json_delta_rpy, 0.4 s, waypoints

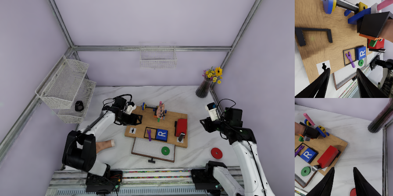R 254 -283 218, 68 23 -70, 31 -95 0, 41. L 295 127 125, 14 -60 -78, -28 -78 55, 62. Camera -119 71 883, 63 -2 -77, -2 -100 1

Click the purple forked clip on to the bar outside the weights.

{"right": {"position": {"x": 0.1, "y": 0.0, "z": 0.2}, "grip": 0.44}, "left": {"position": {"x": -41.2, "y": -3.2, "z": -8.0}, "rotation": {"roll": 15.0, "pitch": -12.7, "yaw": -26.7}, "grip": 0.64}}
